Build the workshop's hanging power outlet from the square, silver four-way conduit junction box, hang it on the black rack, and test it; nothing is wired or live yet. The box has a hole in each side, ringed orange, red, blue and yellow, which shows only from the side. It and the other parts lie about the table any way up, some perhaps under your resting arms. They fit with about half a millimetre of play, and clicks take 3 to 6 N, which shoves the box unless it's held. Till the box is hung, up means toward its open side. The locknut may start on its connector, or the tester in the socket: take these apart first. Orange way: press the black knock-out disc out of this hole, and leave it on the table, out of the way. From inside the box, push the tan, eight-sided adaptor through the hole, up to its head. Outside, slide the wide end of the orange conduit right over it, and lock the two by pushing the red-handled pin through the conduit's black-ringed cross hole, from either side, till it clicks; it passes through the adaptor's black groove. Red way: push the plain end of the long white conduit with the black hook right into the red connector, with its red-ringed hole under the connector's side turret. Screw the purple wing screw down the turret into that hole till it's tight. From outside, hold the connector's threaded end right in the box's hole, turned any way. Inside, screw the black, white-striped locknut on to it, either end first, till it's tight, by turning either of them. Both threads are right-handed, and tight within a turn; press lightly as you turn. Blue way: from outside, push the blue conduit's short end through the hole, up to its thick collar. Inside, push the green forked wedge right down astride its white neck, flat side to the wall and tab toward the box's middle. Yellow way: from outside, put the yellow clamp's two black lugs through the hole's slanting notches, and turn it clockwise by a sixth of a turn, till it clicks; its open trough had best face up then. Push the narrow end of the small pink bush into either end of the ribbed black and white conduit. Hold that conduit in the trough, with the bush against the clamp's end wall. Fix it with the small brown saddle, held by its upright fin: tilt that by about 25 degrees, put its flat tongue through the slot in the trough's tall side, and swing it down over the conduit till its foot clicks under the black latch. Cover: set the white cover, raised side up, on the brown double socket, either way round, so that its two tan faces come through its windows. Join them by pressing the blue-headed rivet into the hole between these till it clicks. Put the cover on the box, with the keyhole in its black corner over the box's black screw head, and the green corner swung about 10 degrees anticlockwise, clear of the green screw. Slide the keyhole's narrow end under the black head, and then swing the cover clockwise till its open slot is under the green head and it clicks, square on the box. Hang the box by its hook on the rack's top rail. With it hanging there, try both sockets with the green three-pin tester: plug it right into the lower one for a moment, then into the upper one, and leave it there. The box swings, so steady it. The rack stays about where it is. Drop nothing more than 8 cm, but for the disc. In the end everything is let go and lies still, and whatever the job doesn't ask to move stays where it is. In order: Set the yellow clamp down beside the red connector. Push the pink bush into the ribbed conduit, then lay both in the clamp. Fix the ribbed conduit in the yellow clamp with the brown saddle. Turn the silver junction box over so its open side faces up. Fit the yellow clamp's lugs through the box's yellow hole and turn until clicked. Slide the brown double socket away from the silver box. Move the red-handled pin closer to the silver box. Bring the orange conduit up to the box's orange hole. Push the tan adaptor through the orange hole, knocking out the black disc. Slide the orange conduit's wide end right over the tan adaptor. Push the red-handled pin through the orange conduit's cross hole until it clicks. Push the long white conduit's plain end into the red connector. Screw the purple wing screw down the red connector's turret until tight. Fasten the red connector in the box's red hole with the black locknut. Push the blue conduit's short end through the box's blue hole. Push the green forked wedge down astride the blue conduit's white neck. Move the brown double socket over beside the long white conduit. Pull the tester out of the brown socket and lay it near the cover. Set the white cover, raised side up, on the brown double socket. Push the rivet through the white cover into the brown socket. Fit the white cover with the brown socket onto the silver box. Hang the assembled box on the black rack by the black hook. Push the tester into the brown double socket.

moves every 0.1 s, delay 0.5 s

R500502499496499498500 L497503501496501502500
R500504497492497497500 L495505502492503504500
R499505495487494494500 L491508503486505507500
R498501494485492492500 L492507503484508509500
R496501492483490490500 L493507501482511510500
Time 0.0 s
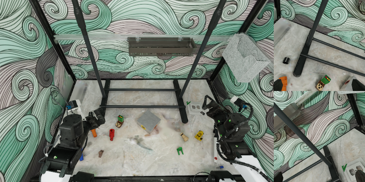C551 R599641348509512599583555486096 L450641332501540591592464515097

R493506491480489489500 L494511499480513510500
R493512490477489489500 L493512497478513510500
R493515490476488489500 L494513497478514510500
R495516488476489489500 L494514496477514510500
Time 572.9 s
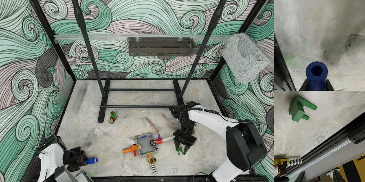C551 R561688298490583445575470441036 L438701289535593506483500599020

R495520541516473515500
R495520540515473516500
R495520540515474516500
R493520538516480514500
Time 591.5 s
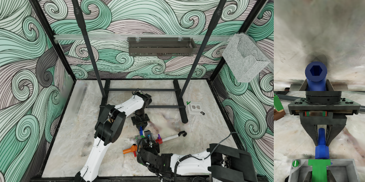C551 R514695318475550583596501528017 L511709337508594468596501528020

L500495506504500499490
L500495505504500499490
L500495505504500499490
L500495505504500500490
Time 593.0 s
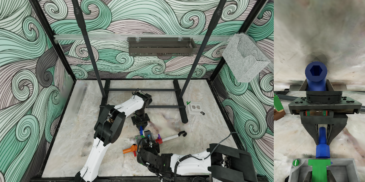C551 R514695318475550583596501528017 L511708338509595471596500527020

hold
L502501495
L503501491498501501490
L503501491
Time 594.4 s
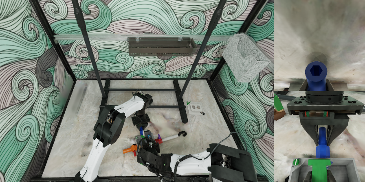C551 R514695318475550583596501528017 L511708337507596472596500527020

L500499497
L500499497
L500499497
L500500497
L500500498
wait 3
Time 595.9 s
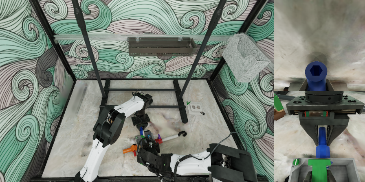C551 R514695318475550583596501528017 L511708336508596473596500528020

L500500501
hold
hold
hold
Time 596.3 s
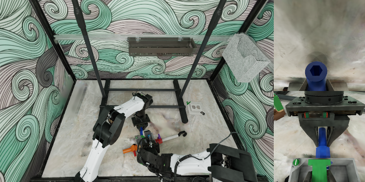C551 R514695318475550583596501528017 L511708336508596473596500528020

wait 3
L499504499
L498505497
L498505497
L499504497
L499504497
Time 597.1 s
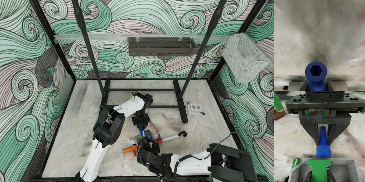C551 R514695318475550583596501528017 L512706337508596474596499528020

L499503497
L499502497
L499501498
hold
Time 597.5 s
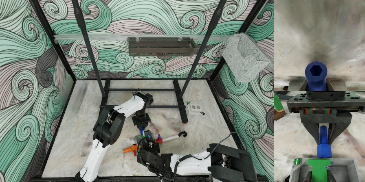C551 R514695318475550583596501528017 L512707337508596474596499527020

hold
R502500502499501499490
R503501504
R503501505
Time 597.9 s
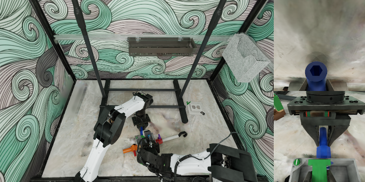C551 R514695318475550583596501528017 L512708336508596472596500527020

R503500507498502500490
R503501507
R501500504
R498499502
R497499501
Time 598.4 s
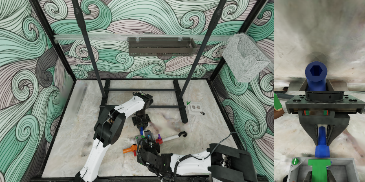C551 R515696318476550583596500528017 L511708336508596472596500527020

R497498501
R497498501
R497498501
R497498501
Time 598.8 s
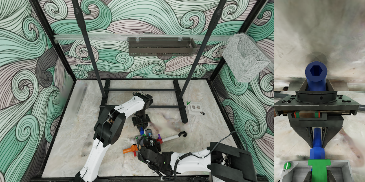C551 R516696320478551583597499526017 L511708336508596472596500527020

R498498501
R498498501
R498498501
R498498501
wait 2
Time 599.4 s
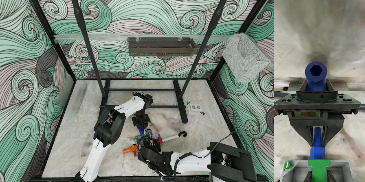C551 R516696320478552582596500526017 L511708336508596472596500527020

hold
hold
R501501499
R500502499500500499490
R500503499
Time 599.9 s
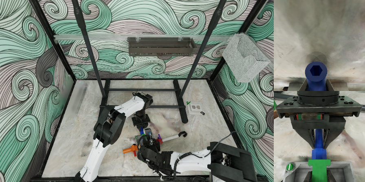C551 R515696320477552582596500526017 L511708336508596472596500527020

R500504499499499499490
R501506498499499498490
R502507497498499497490
R503509496498499496490
R504511496497498496490
R502510497498499497490
R502511497
R501512497499499498490
R501512498
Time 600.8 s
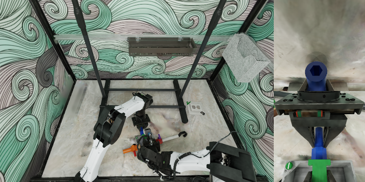C551 R516697320477553582596500527017 L511708336508596472596500527020

R500506499501500500490
R500500500502500502490
R500498500
R501498500
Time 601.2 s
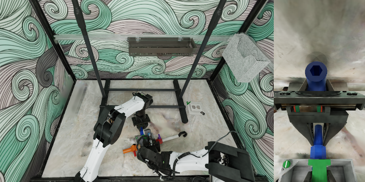C551 R516698320478554581596499527017 L511708336508596472596500527020

R501498500
R501498500
R501498500
R501498500
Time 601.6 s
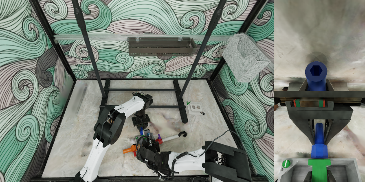C551 R515700320478554581596499527017 L511708336508596472596500527020

R501498500
R501498500
R501498500
R501498500
R502499500
R502499500
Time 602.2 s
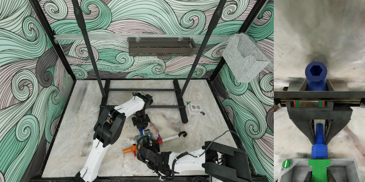C551 R515700320477553581596500527017 L511708336508596472596500527020

R502499500
hold
hold
R501502499
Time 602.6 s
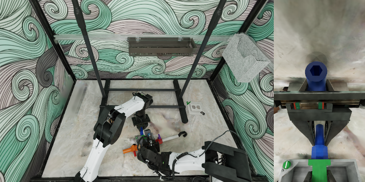C551 R515699320477552582596500527017 L511708336508596472596500527020

R500505498
R500508496499499499490
R500509496
R499509496
R499508497
R499506498500499499490
R498504499500500500490
R498504499
R498504499
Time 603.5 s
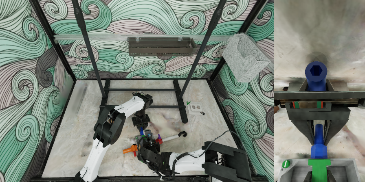C551 R516700320477552582596500527017 L511708336508596472596500527020

R498505498
R498505498
R498505499
R498504499
R498502499
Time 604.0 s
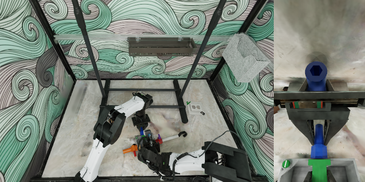C551 R516700320477552582596501527017 L511708336508596472596500527020

R499501499
hold
hold
hold
hold
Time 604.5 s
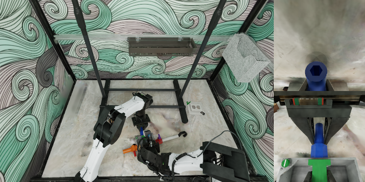C551 R515700320477551583596500527017 L511708336508596472596500527020

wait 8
R499501499500499500514
R499501499500499500507
R499501499500499500505
hold
R501499502
R501499502
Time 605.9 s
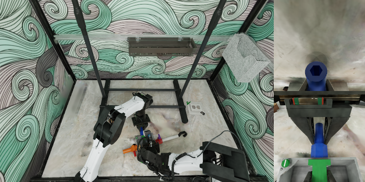C551 R515700320477552583596500527017 L511708336508596472596500527020

R501499502
R501499502
R501499502
R501499501500501500508
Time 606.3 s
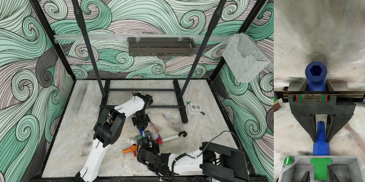C551 R515701319476552582596500528024 L511708336508596472596500527020

R501499501500500500508
R501500500500500500505
hold
hold
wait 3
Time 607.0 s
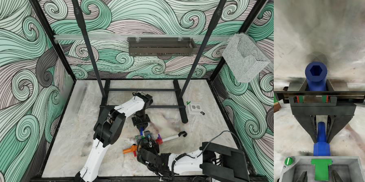C551 R515701319476552582596501528031 L511708336508596472596500527020

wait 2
R501494498
R502489495
R503481491
R505473487
R505470485
R507471486
R506480492501503499500
R504486497501503499500
R502490500501503500500
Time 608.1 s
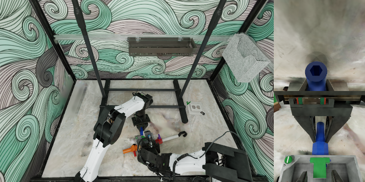C551 R515699318475552582596500529031 L511708336508596472596500527020

R501490501501503501500
R499489501502502502500
R498488501502502502500
R498489501502502502500
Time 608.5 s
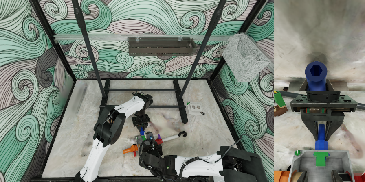C551 R516693314474553581595501530031 L511708336508596472596500527020

R498491501
R500496501
hold
hold
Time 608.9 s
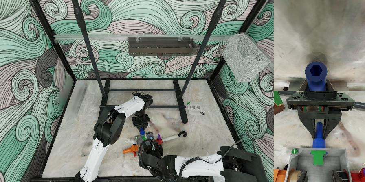C551 R517693314476554581596499529031 L511708336508596472596500527020

hold
hold
L500500501501500500523
L501500501501500500523
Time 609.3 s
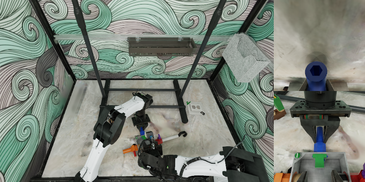C551 R517690314477552582596500527031 L511708336508596472596500527020

L500500500501500500518
hold
L500502500
L500503500
L500503500
L500503499
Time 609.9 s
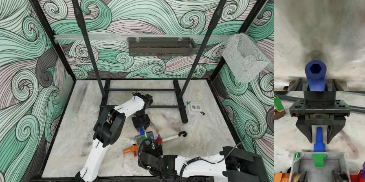C551 R517690314477552582596500527031 L511707336508596472596500527041

L500503499
L500502500
L501494502
L500487504
L499475507
